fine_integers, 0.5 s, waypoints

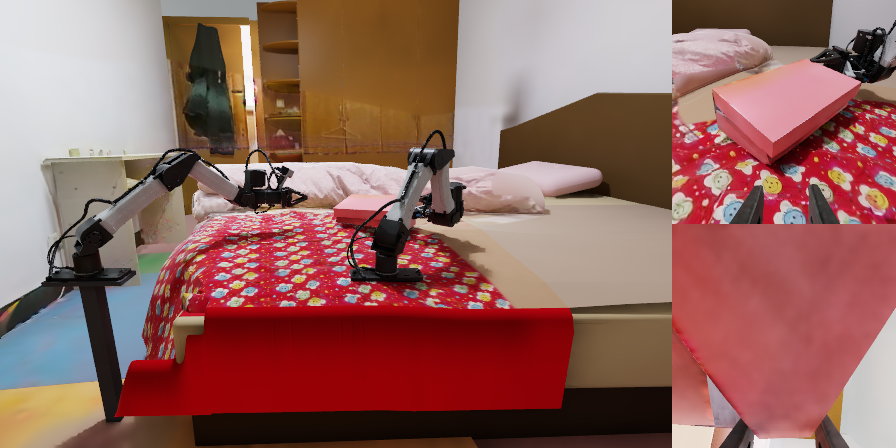R 430 -587 116, 79 62 2, -12 13 98, 36. L 406 -157 146, 23 -97 -5, -97 -23 2, 27. Camera -961 -251 404, 97 -2 -26, -2 -100 0
42980,-58720,11577,6386,16810,15739,3649,40645,-15719,14636,14303,-11089,13337,2699

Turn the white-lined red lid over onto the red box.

43771,-59136,10287,6760,16656,15819,3039,40645,-15718,14632,14325,-11034,13409,2772
